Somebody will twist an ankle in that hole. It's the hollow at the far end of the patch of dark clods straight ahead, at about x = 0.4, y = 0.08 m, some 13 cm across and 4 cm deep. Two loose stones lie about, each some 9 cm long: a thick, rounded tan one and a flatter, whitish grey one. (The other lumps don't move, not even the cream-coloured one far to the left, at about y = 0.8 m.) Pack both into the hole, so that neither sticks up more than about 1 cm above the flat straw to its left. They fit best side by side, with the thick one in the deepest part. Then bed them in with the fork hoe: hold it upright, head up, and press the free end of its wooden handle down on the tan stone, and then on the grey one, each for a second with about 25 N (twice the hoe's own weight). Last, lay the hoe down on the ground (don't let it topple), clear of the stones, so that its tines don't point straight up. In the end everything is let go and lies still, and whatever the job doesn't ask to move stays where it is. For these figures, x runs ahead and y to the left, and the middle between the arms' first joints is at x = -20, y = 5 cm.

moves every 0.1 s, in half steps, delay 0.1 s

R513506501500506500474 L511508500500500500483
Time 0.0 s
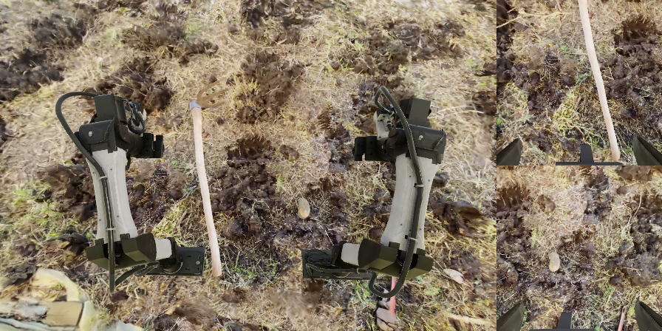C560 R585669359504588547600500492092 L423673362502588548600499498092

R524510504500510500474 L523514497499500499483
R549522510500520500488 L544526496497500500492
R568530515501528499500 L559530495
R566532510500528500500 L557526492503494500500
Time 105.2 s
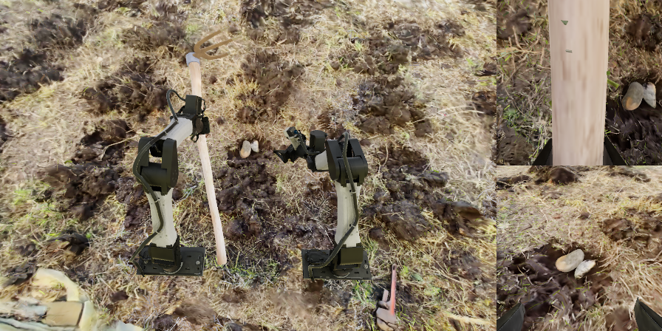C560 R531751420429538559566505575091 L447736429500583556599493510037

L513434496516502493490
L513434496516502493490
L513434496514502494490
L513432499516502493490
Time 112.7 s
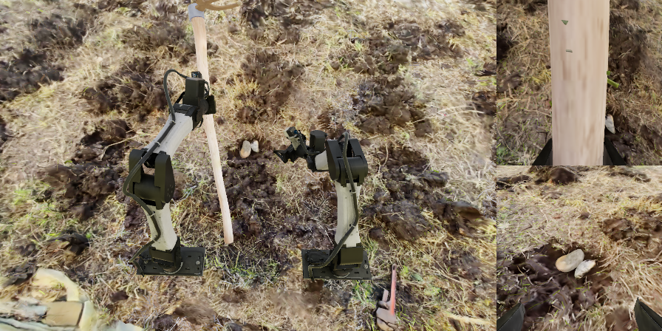C560 R531751420429538559566505575091 L459700435508561579599486500037

L514354492535506490490
L524330493541508490490
L523344492537506492490
L521358490534506492490
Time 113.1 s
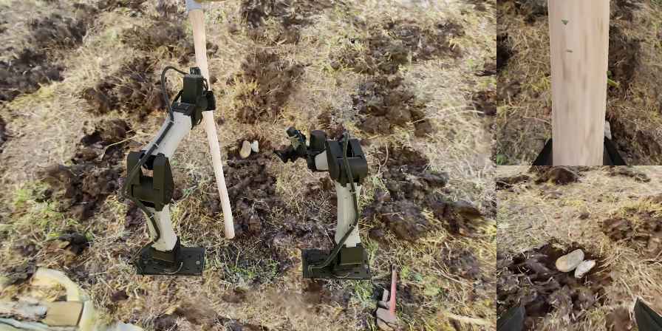C560 R531751420429538559566505575091 L460694436510556582599485499037

L526340489541508493490
L520352489538508493490
L527324490545510492490
L521332487542508492490
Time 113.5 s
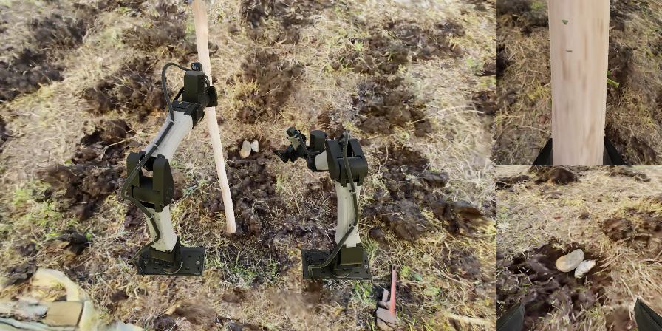C560 R531751420429538559566505575091 L462689437512551585599485496037

L518344485540506492490
L524324482545508492490
L520340480540508492490
L517352480537508492490
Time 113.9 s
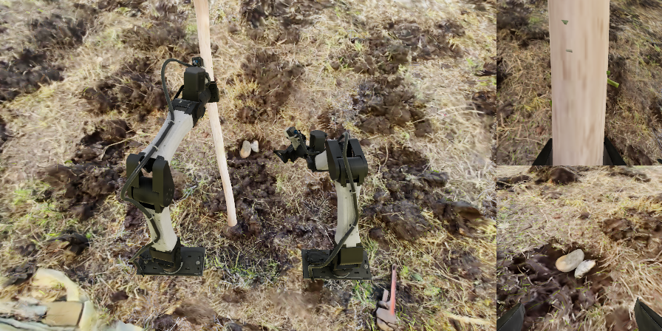C560 R531751420429538559566505575091 L465682439514545588598484493037

L521330479544510490490
L517340477540508492490
L516348476537508492490
L514358475534506492490
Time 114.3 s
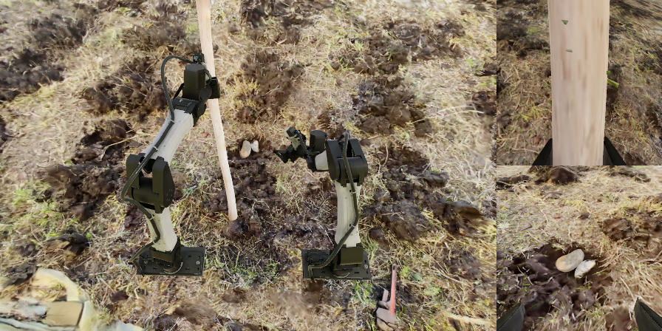C560 R531751420429538559566505575091 L466677440515539591598484490037

L524336476545510492490
L521342476542510492490
L517348475540508492490
L524330473545510492490
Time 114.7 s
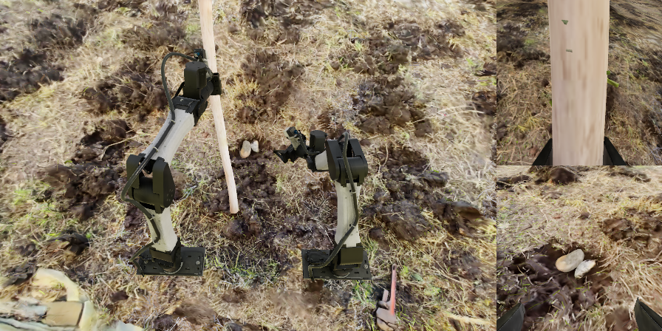C560 R531751420429538559566505575091 L469671442517532593598485487037

L520346472540510492490
L517356469537508492490
L527336470547512490490
L523348472542510492490
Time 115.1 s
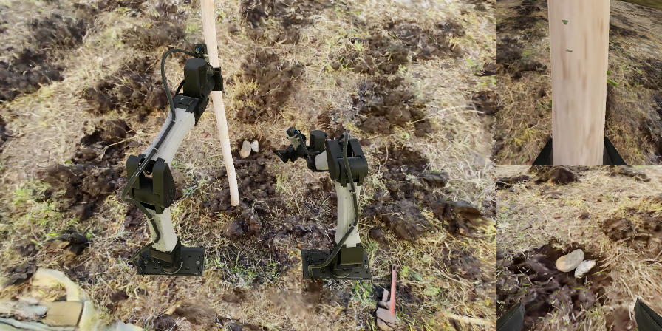C560 R531751420429538559566505575091 L470666443519526595598485484037

L517360469538510493490
L526346469544512493490
L537338472554516495490
L533346470550514493490
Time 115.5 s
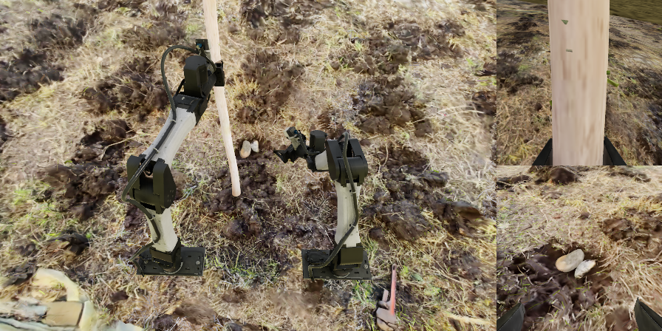C560 R531751420429538559566505575091 L473658444522516596597487480037

L541342473555516493490
L547360476555518496490
L551378483557518497490
L548404489551516500490
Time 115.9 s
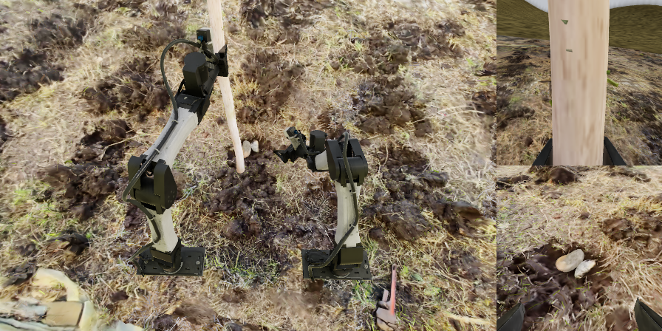C560 R531751420429538559566505575091 L478641444527492596595490472037

L542436492537514503490
L537464495524512504490
L533478499520512503490
L530480502518510502490
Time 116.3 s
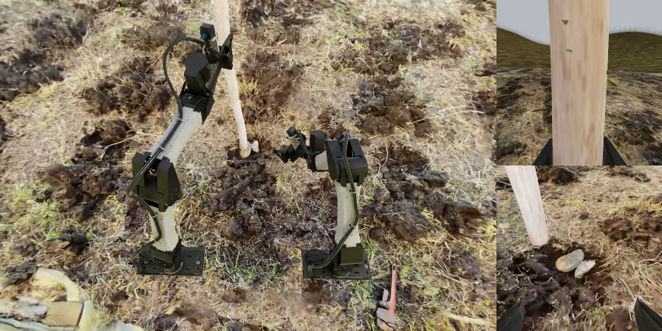C560 R531751420429538559566505575091 L483632445532475591594497466037

L527470496520510500490
L526458489524510499490
L521446482524508499490
L517440477521506496490
